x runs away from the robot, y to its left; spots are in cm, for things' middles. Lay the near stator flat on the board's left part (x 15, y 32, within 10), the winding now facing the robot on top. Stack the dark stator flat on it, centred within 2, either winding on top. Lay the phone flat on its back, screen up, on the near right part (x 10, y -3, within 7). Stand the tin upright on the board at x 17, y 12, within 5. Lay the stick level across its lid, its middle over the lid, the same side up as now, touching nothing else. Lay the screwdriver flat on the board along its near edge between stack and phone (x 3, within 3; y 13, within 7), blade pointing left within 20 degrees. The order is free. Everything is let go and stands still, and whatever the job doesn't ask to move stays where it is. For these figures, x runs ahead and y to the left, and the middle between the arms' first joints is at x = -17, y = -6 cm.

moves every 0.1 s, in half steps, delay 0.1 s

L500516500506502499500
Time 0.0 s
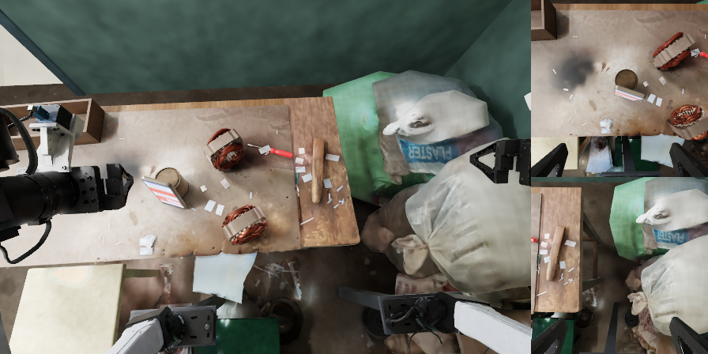C569 R605606301495588548600502508095 L430608289498589546600499505094

L502532500512506499500
L504554502524510498500
L505556511540514498500
L506554519550518499500
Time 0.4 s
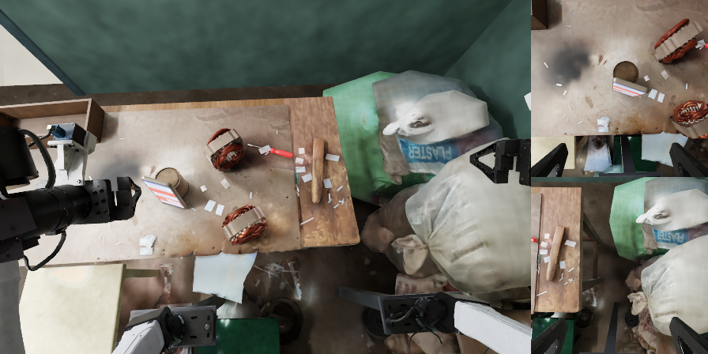C569 R605606301495588548600502508095 L431620285501589546600497504094

L505548531556522499500
L504542541558524501500
L504542543560524501500
L506540541560526501500
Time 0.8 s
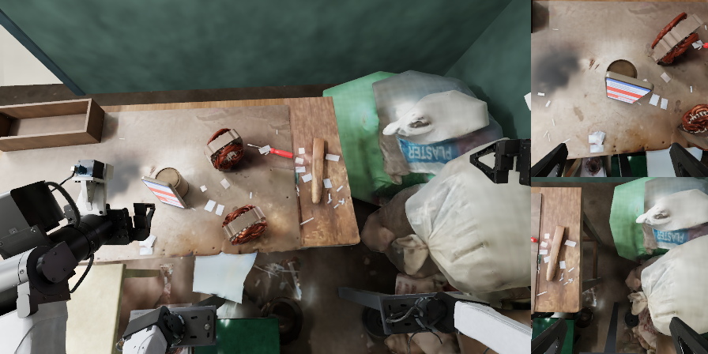C569 R605606301495588548600502508095 L432636284507579560600493498094

L507538539560526503500
L507534537562526504500
L509528535562526506500
L505502535552522507500
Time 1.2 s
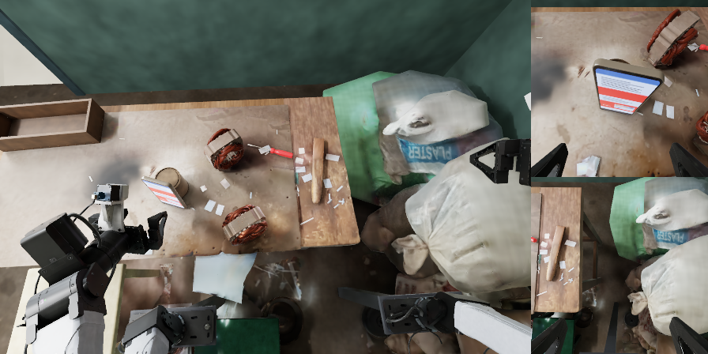C569 R605606301495588548600502508095 L433651284514567573599490490094

L505490535549522509500
L503484532547520508500
L504502522542518506500
L504502518534516505500
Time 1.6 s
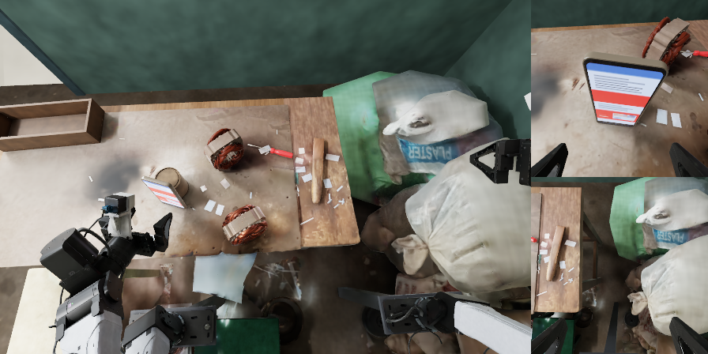C569 R605606301495588548600502508095 L433655286518556581598492483094

L504490520532514507500
L502484520531514509500
L503486516528512507500
L501490512526510506500
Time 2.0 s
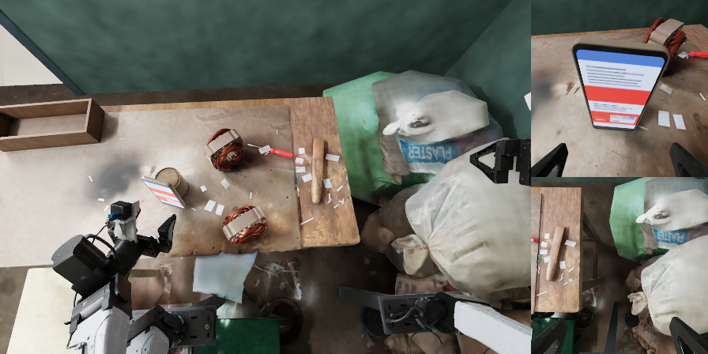C569 R605606301495588548600502508095 L434660287522548585598493479094

L503488510524510506500
L503490510524510506500
L503488510522510506500
L501484508518508506500
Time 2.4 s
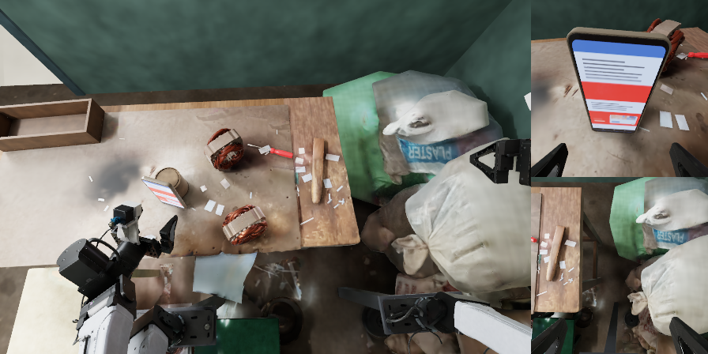C569 R605606301495588548600502508095 L434662287523544587597494477094

L501476508518508506500
L501476508516508505500
L503480506512506505500
L504484504510506505500
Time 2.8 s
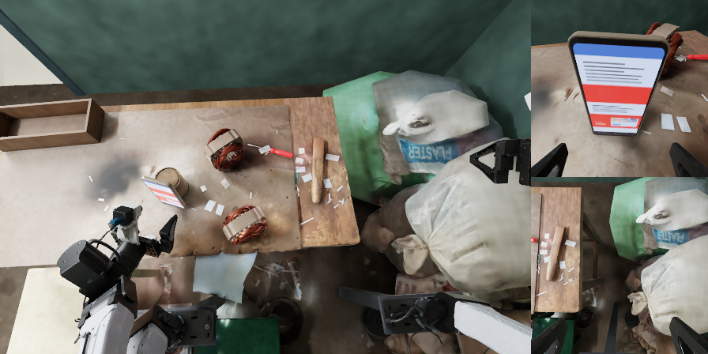C569 R605606301495588548600502508095 L434661288524541588597496476094

L504488502508504503500
L504490502506504503500
L502494500
L500496500
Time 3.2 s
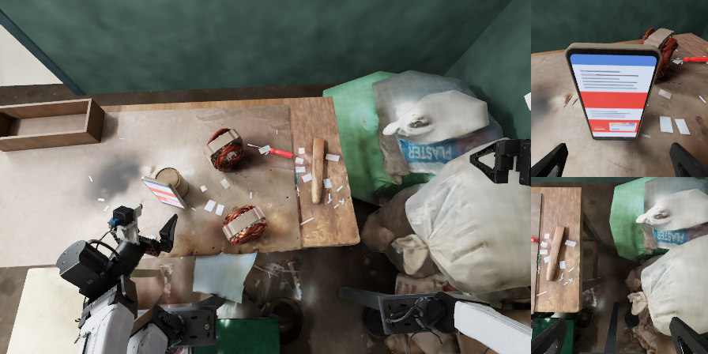C569 R605606301495588548600502508095 L434660288525539589596498474094

hold
hold
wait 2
L499504514
L501508528
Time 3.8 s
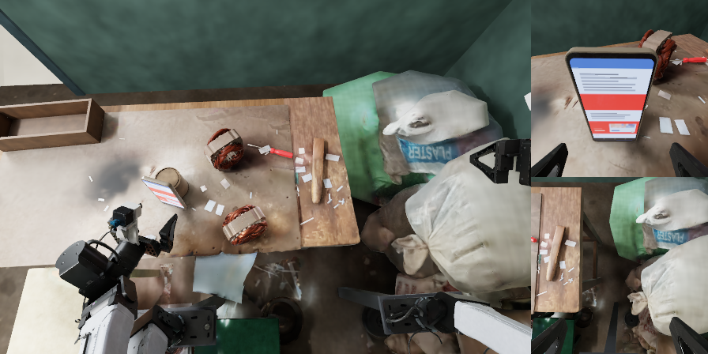C569 R605606301495588548600502508095 L434659288525538589596499473094

L503514551500500500500
L504514569
L496506570504494502500
L488490567509492507500
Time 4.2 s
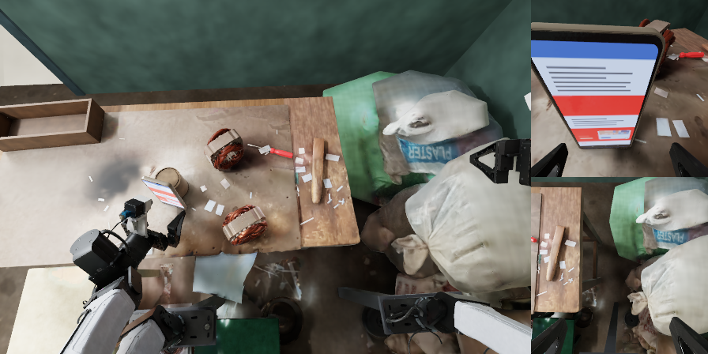C569 R605606301495588548600502508095 L439666294531542585595493468094

L481478556513490507500
L484480545509490507500
L487484533508492505500
L487484529506492505500
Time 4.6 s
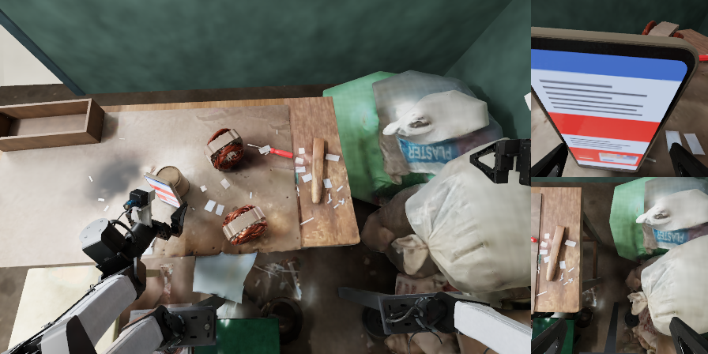C569 R605606301495588548600502508095 L438665299529540587595497470094

L488488523506494503492
L490488519504494502492
L490490517504496500484
L495490516504496500484
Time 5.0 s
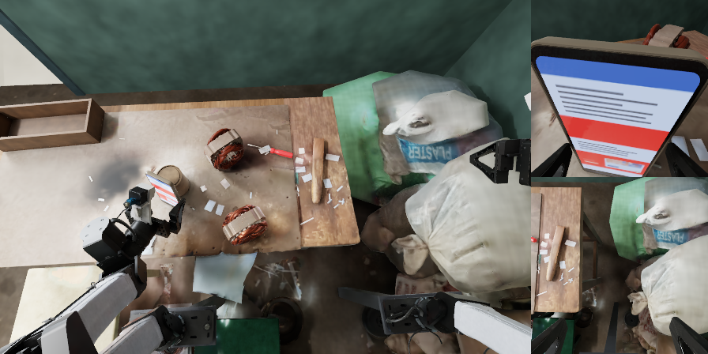C569 R605606301495588548600502508095 L437665300527540588596498472081

L495490514502498500484
L497492512502498500484
L495492510502498500484
L495498506500498500484
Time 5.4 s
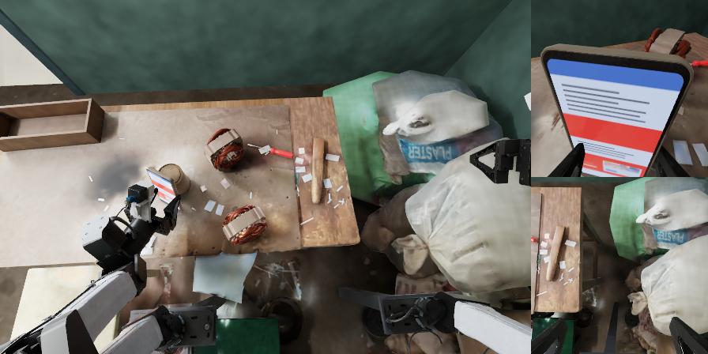C569 R605606301495588548600502508095 L437664301527539588596498472059

L496500502500498500484
L496500502500498500484
L498500500500498500484
L498500500500500502484
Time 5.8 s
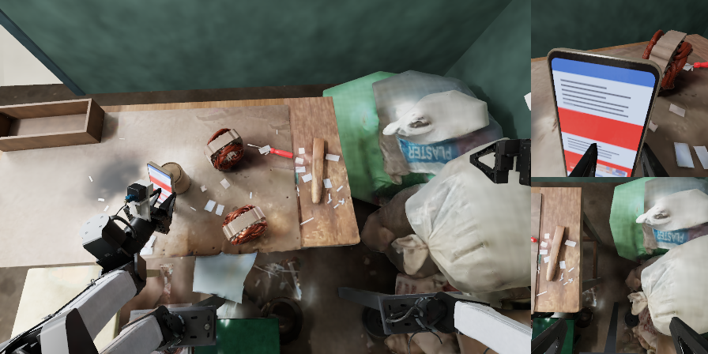C569 R605606301495588548600502508095 L437664302526538589596498473034

L498502500500500502484
L500502500500500500484
L500502498500500500486
L500502498500500500489
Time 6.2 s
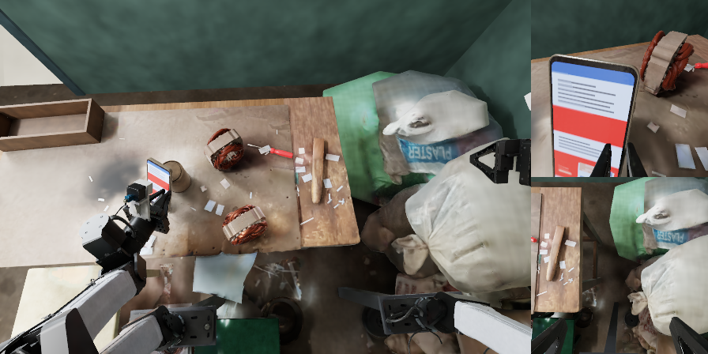C569 R605606301495588548600502508095 L436663302526538589596499473013

L500502498500500500492
L502502498
L502504498
L502504496
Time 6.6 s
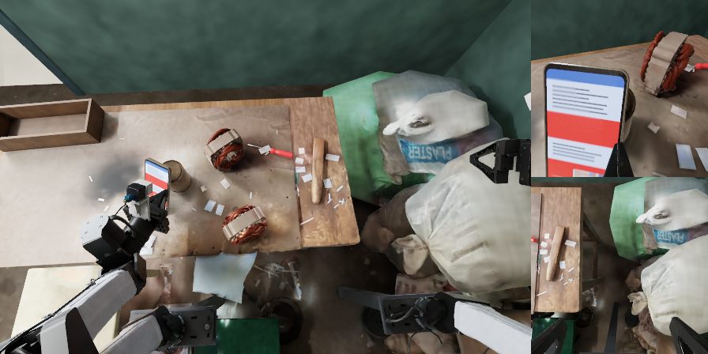C569 R605606301495588548600502508095 L436663302526538589596499473000

L502504496
L501500492494500501500
L499494486490500501500
L496486478486500503500
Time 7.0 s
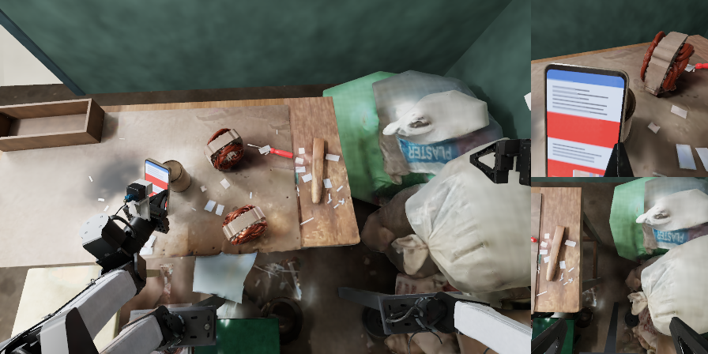C569 R605606301495588548600502508095 L436663301526539588596499473000

L494478473482502504500
L501480470471498505500
L511486467461496505500
L531490471451490504500
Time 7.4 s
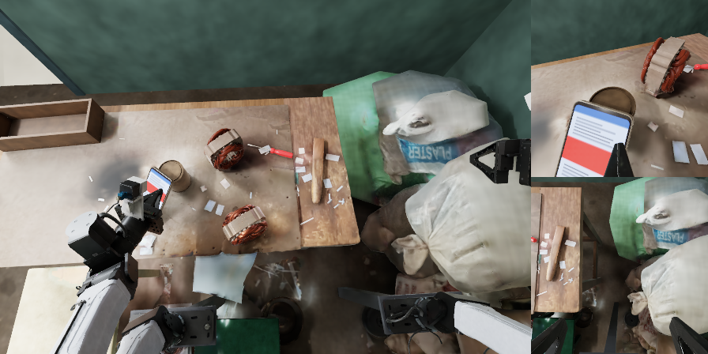C569 R605606301495588548600502508095 L435655300522544587597502474000

L543494472444486503500
L550498478438480502500
L544498480435470504500
L545502488435464504500
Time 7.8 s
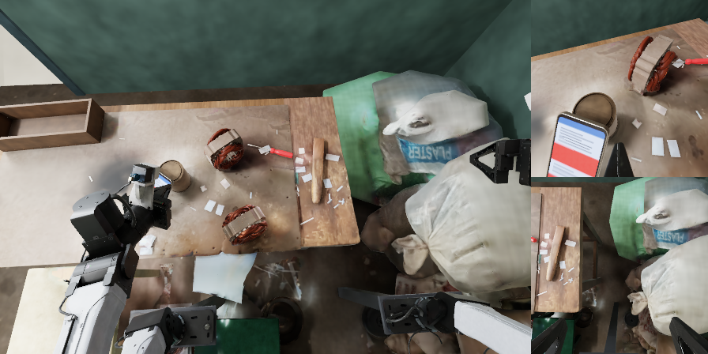C569 R605606301495588548600502508095 L444649301521559578596502474000

L543508496437460504500
L536518505445458505500
L533520513453460506500
L532522521463462505500
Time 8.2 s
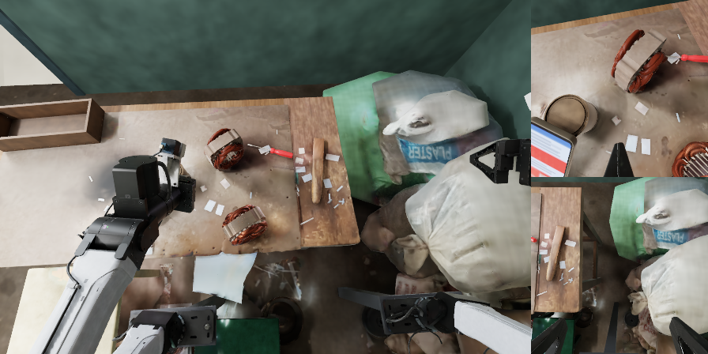C569 R605606301495588548600502508095 L456647305512577563599498483000

L536518527472466501500
L542514528476468500500
L548510528476470500500
L554508525476470500500
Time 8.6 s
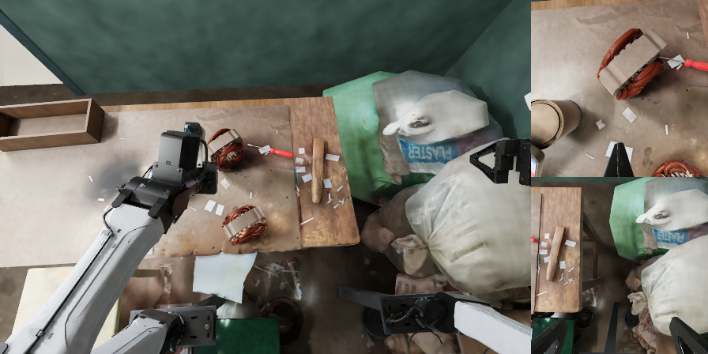C569 R605606301495588548600502508095 L467649313505585552600497496000

L556508519474470500500
L557510509472470499500
L556512505468470501500
L556512499466472501500
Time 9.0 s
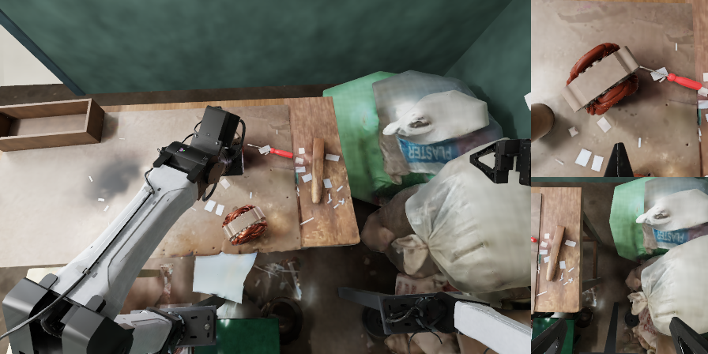C569 R605606301495588548600502508095 L480649321503590544600494507000

L557514495464472503500
L558516485462474503500
L558516479462474503500
L557520469457474504500
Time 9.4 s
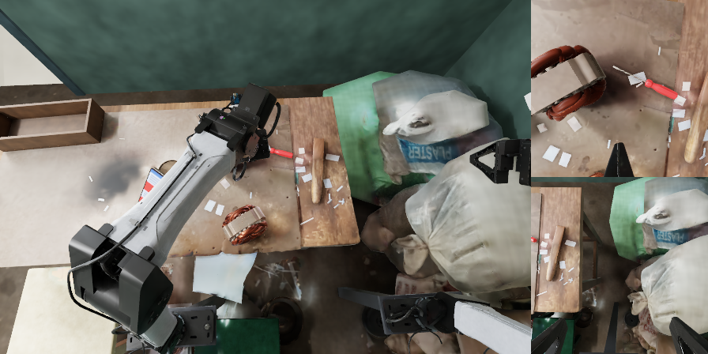C569 R605606301495588548600502508095 L494650326502594534598492517000

L560524459453476504500
L556532441451478504500
L549538420447482503500
L531542398447486505500
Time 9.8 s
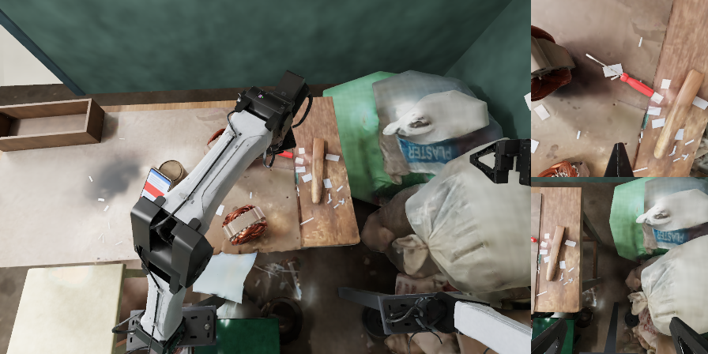C569 R605606301495588548600502508095 L507652325502598520596492526000

L522540390451488506500
L510548388451492506500
L508558394453494504500
L500572412452494502500
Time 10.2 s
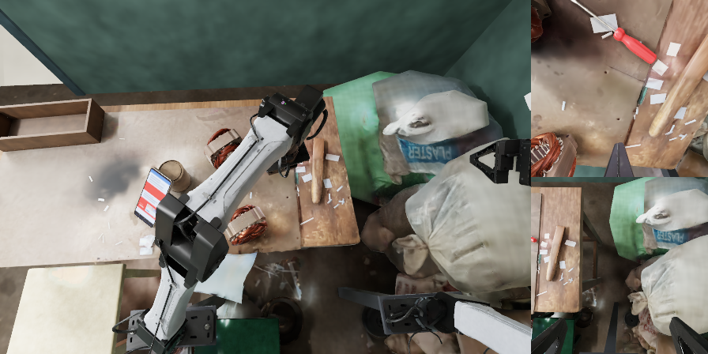C569 R605606301495588548600502508095 L513658314503600503595496530000

L496580429454496500500
L494560451464496501500
L492562459466498501500
L487556469468498501500
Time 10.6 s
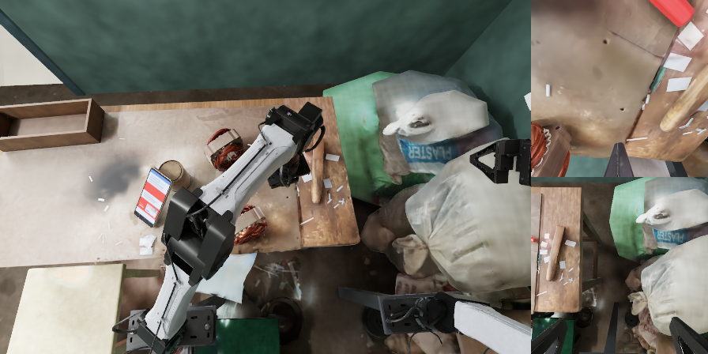C569 R605606301495588548600502508095 L515667308506599489595498531000

L482556472470498501500
L480550474472500501500
L482540474478500502500
L484532472482502502500
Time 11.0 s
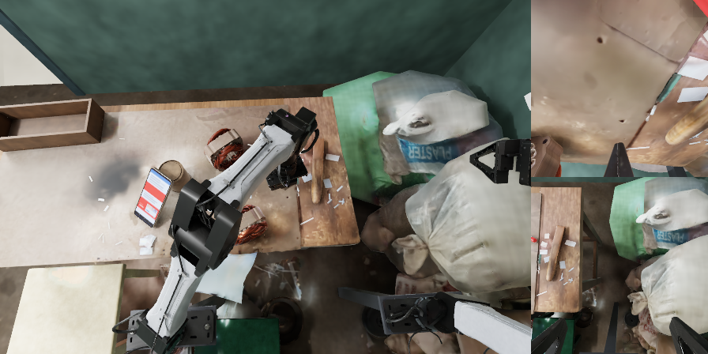C569 R605606301495588548600502508095 L515674308509598482595498532000

L484530472482502504500
L482530472481500506500
L480528472483500507500
L480526474483500507500
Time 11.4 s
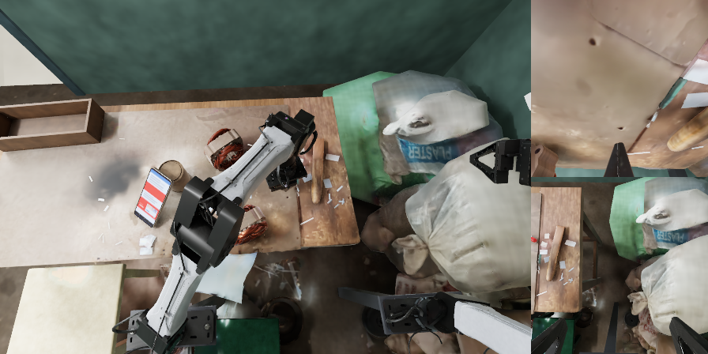C569 R605606301495588548600502508095 L515677308510598481595497532000

L478526474485500507500
L480522474485500507500
L478522472485500509500
L478516474485500509540
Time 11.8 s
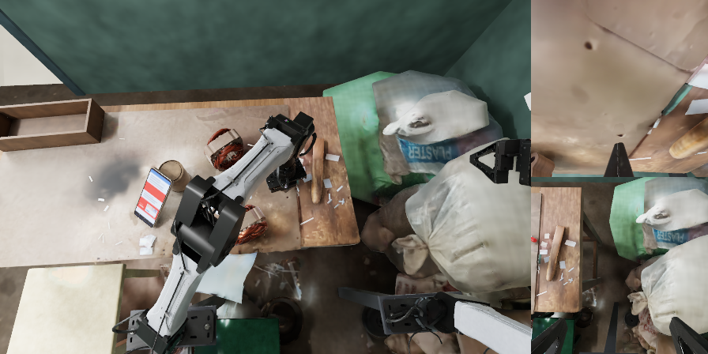C569 R605606301495588548600502508095 L516679308510598481595496532000

L478516472483500509540
L476516472483500509540
L476514472483500509540
L478510472485500509540
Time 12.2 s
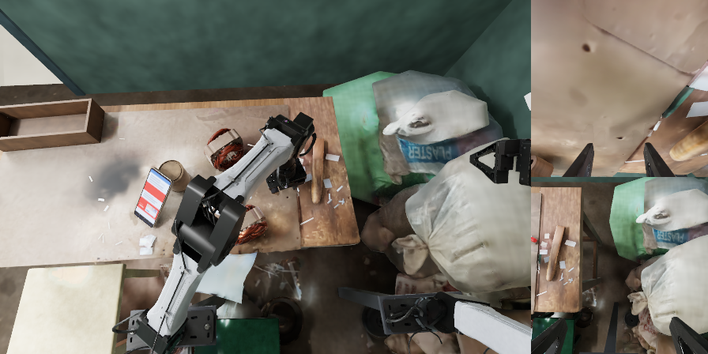C569 R605606301495588548600502508095 L515680307510597480595497532057

L482506476487500507525
L488502483491500505509
L493500489
L496500496
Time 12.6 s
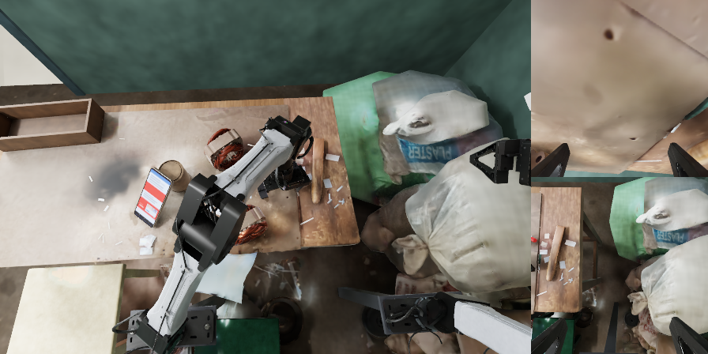C569 R605606301495588548600502508095 L513681304507596474595502532091

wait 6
L502482502504500500500
L502464502510500501500
L502436504516500503500
L501408506522502506500
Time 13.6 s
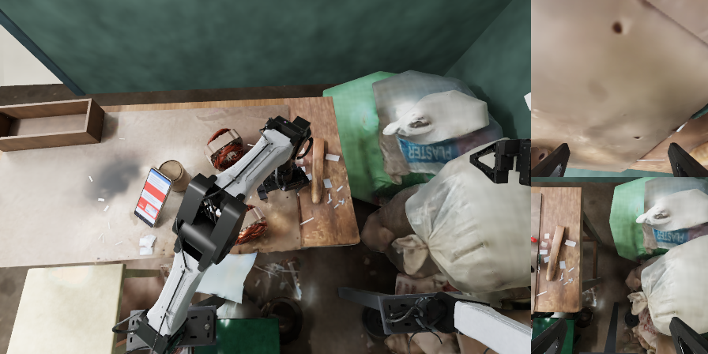C569 R605606301495588548600502508095 L512681304506596473595503532091

L481392510532512505500
L463384515540522504500
L436402514542534502500
L424428519542542502500
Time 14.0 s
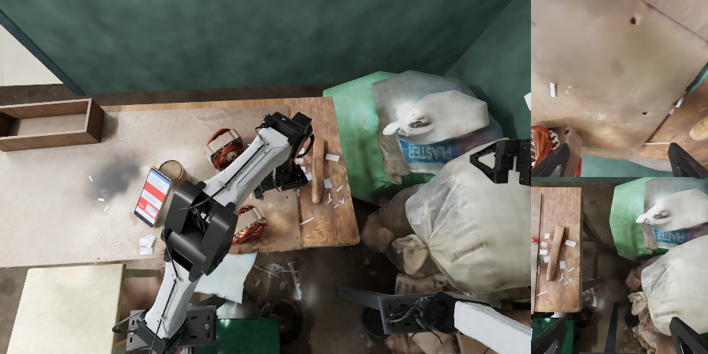C569 R605606301495588548600502508095 L507669302501598482597503524091

L415452524540544500500
L413460530540544500500
L419456529540540498500
L423450527541536496500
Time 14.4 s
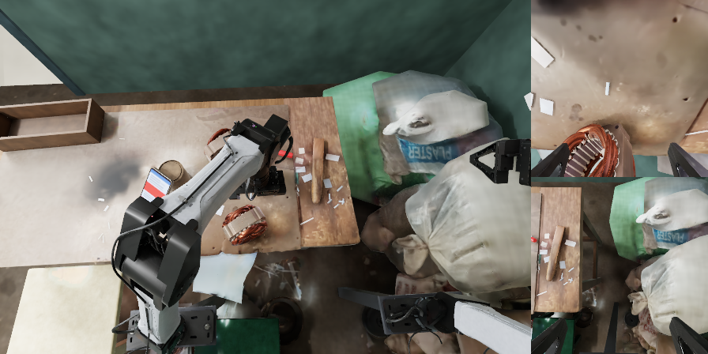C569 R605606301495588548600502508095 L491667300498600491600503506091

L426446523539532495500
L424448519535528495500
L424450515532524497500
L425454511530522497500
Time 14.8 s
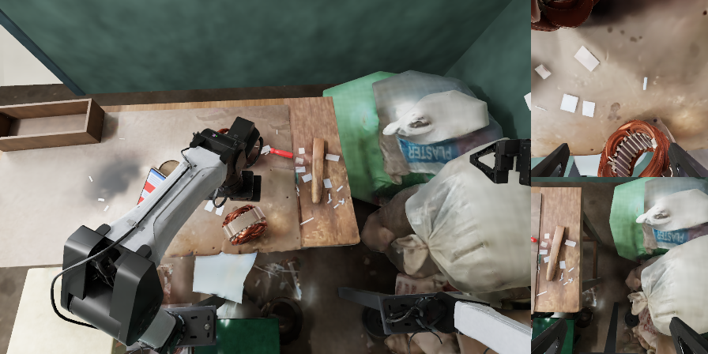C569 R605606301495588548600502508095 L479663298499600499600501496091

L425454507528520499500
L423454505526518498500
L423456503526518498500
L422458501526520496500
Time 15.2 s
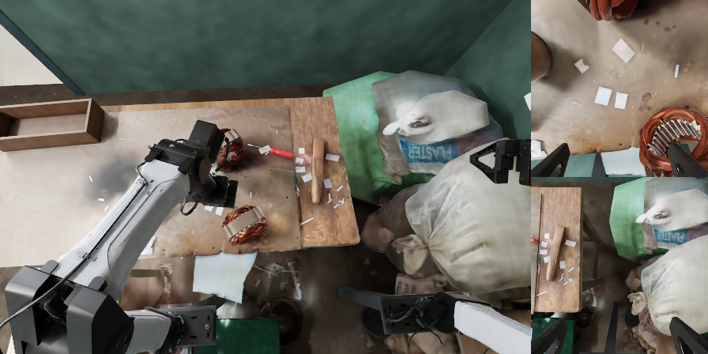C569 R605606301495588548600502508095 L466660295501600504600500490091

L424462501526522496500
L423464505526524496500
L425468509529528495500
L425472511529532495500
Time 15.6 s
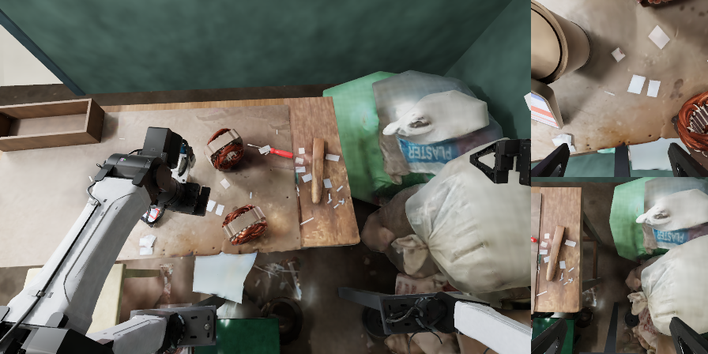C569 R605606301495588548600502508095 L451657292502600508599499485091

L426476515531538493500
L428480522535544493500
L457480526531538495500
L463482531532540497500
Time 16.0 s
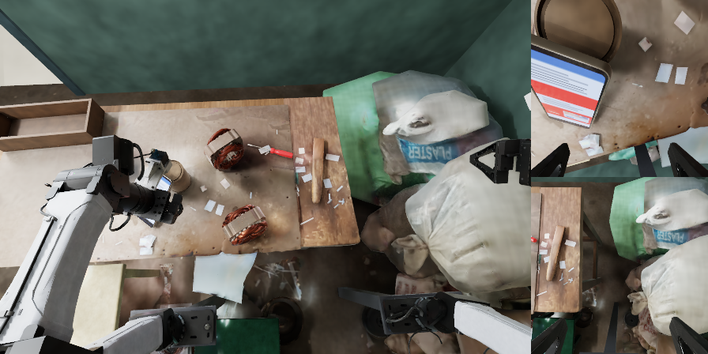C569 R605606301495588548600502508095 L435658289509599514596495474091

L467482535534540497500
L459486532533538495500
L471486530528528497500
L481488530524528498500
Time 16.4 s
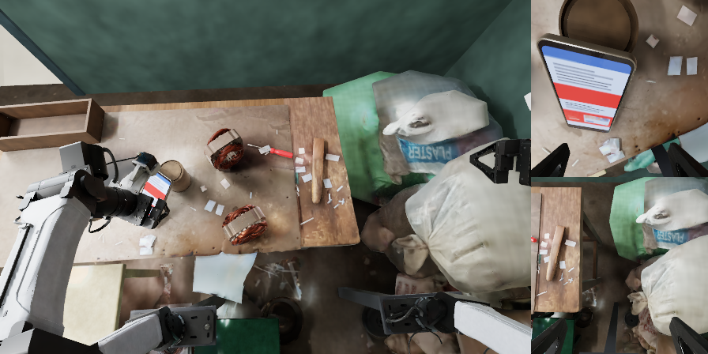C569 R605606301495588548600502508095 L429658290515597520592494460091

L485490531524526498500
L479492530522522498500
L479490528522518498500
L483488529520518500500
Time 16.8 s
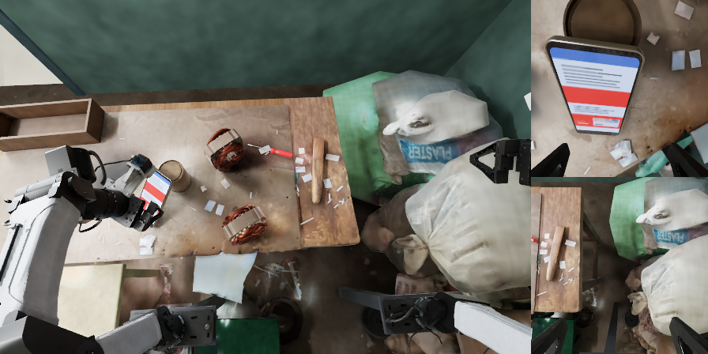C569 R605606301495588548600502508095 L426659291519596522587493452091

L483484531522518500500
L483484531522516500500
L481482532522514500500
L485480533520512502500
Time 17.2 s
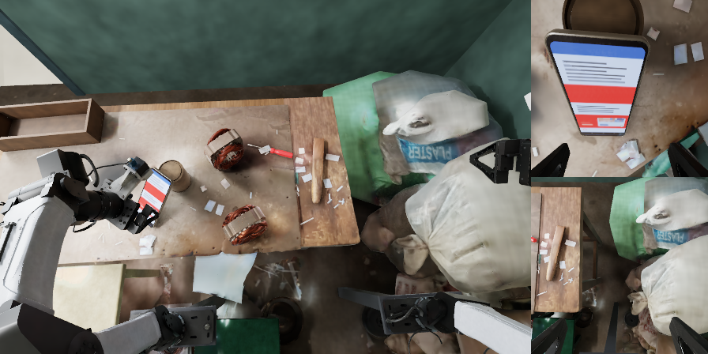C569 R605606301495588548600502508095 L424661291522595523584493447091

L491478533520508502500
L493474533520506504500
L493472533518504504500
L493474533518504504500
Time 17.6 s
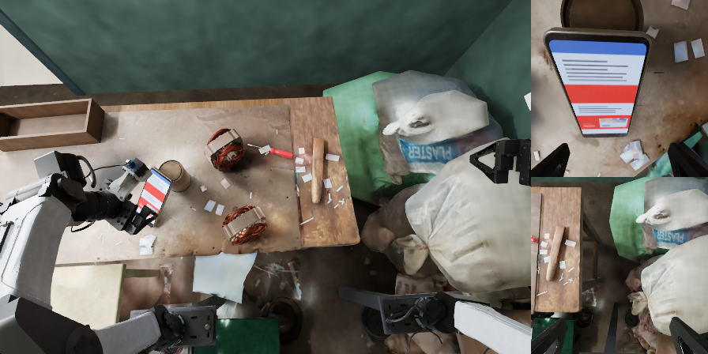C569 R605606301495588548600502508095 L424661291524594523583493445091

L493474533518502504500
L495478528516502503500
L496484518510502503500
L499488510506502501500
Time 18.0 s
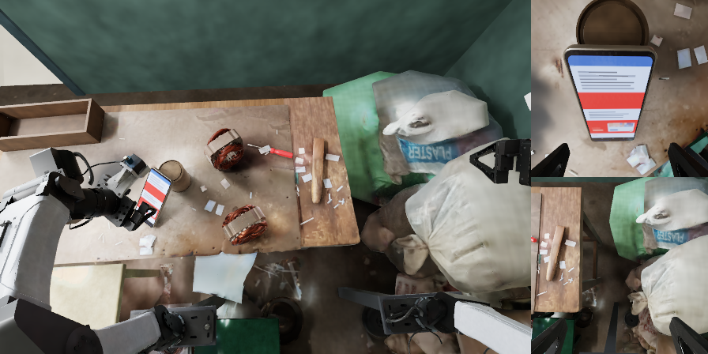C569 R605606301495588548600502508095 L423659294523593528583497444091

L499490506
L502494502
hold
hold
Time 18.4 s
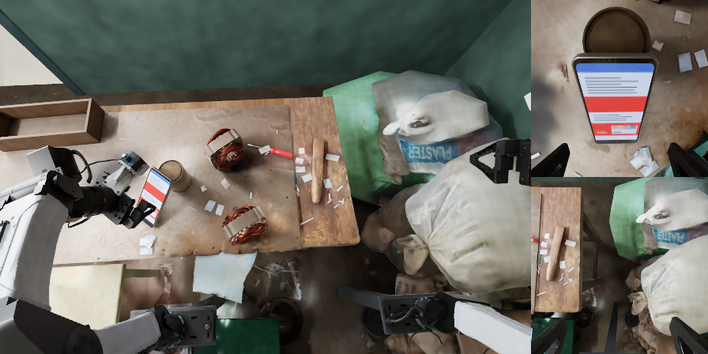C569 R605606301495588548600502508095 L423658295523593530582498443091

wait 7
L502516502498500502500
L501530508496500504500
L505556516493498505500
L506582521489498505500
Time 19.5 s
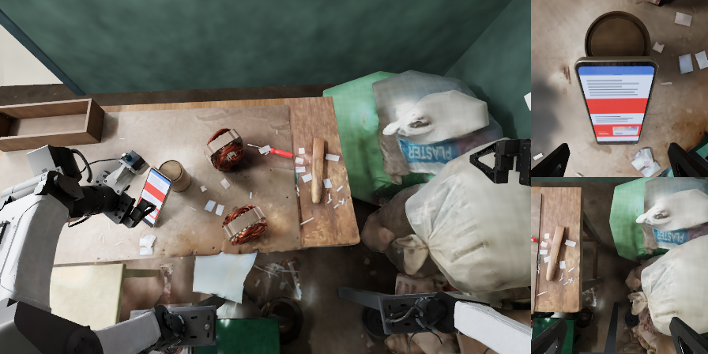C569 R605606301495588548600502508095 L423658296523592531582499442091

L507594515488496503500
L501588510490494503500
L497564508494494503500
L495548508495494506500
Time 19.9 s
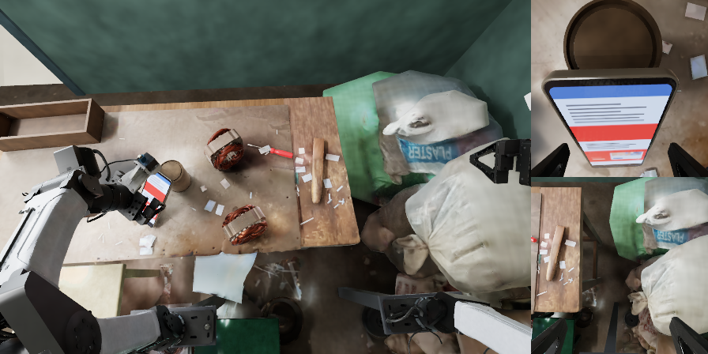C569 R605606301495588548600502508095 L425668299523593528581498441091

L496540504494494503500
L496538496492496503500
L497536492492496501491
L497536490490496501491
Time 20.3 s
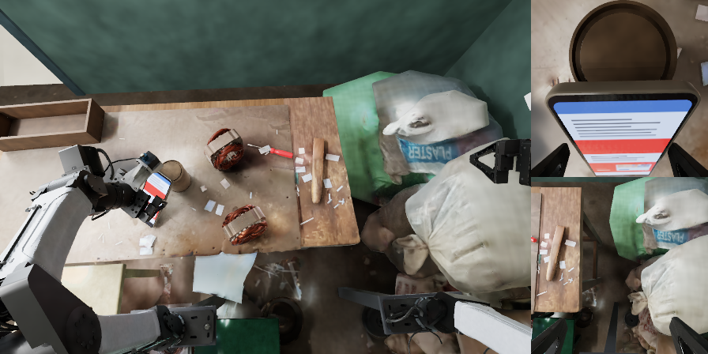C569 R605606301495588548600502508095 L425669301521593530581500442089

L499534488490496501482
L499534488490496501482
L497528490492496501482
L497526490492496501491
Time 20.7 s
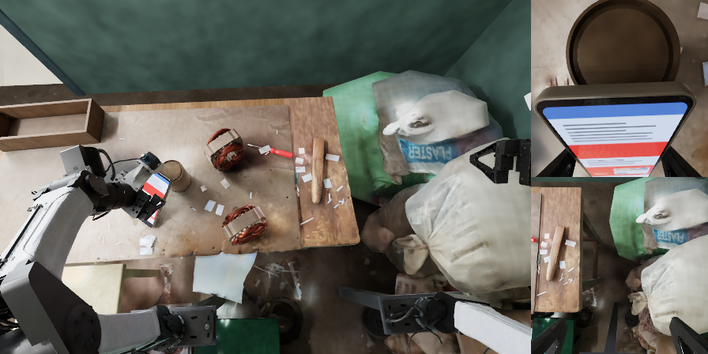C569 R605606301495588548600502508095 L425670301521593530581500442077

L497526490492496501491
L492512481490496503491
L488500475488496505490
L489476469481492508490
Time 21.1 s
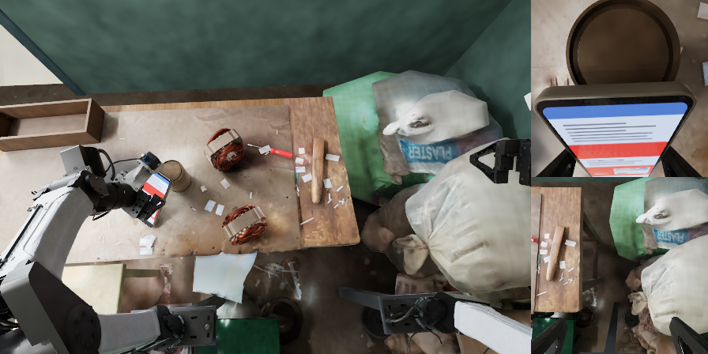C569 R605606301495588548600502508095 L425670301521593529581500442077

L491452465475490512490
L502426480474484516490
L513412491476480520490
L515434489481484514490
